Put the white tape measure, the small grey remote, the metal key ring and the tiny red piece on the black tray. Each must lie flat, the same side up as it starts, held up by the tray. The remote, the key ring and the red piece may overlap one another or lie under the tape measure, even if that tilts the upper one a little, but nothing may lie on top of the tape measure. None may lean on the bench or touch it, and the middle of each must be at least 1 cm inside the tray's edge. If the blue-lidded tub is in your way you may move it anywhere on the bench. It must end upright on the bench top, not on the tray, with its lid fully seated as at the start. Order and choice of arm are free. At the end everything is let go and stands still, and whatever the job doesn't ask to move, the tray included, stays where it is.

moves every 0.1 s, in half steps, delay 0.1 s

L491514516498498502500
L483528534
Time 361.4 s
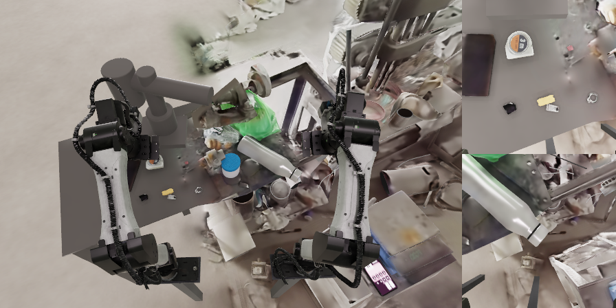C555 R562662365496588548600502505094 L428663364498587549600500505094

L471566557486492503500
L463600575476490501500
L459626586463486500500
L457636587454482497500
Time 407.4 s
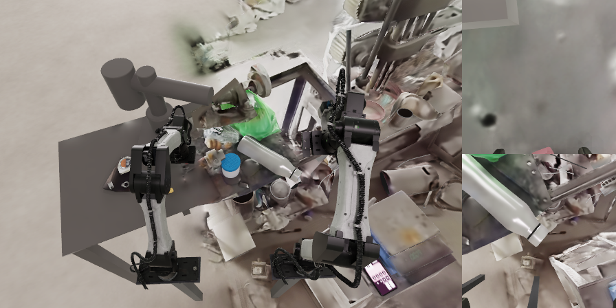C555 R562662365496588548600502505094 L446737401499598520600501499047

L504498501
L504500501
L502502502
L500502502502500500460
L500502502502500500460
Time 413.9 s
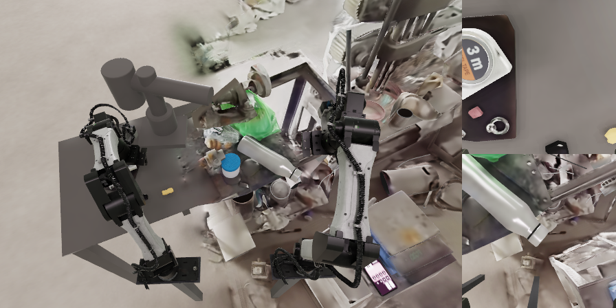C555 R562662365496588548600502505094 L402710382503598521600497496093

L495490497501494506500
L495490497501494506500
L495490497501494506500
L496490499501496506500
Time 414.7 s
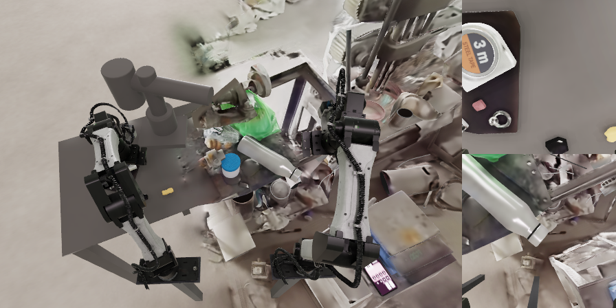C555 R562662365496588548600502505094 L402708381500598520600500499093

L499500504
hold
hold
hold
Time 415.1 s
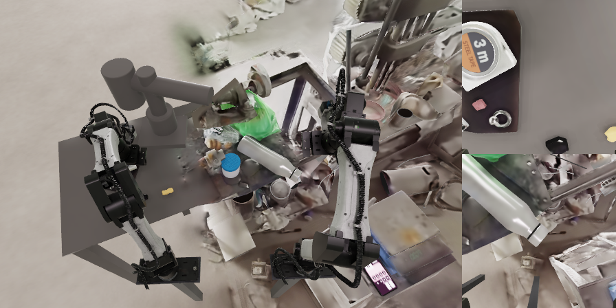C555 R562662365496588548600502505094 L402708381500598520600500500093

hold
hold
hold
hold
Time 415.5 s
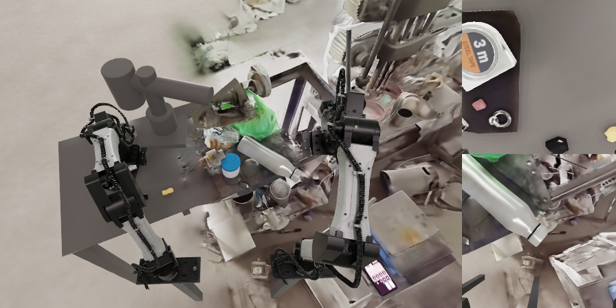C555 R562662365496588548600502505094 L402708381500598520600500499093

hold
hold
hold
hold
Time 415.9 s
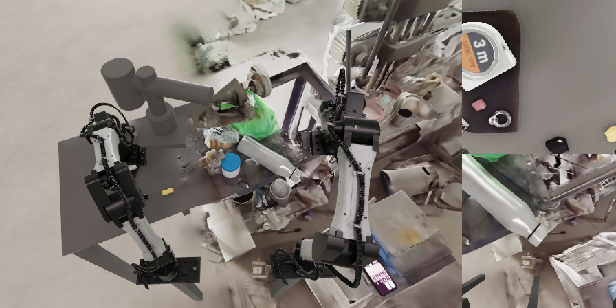C555 R562662365496588548600502505094 L402708381500598520600500499093

done
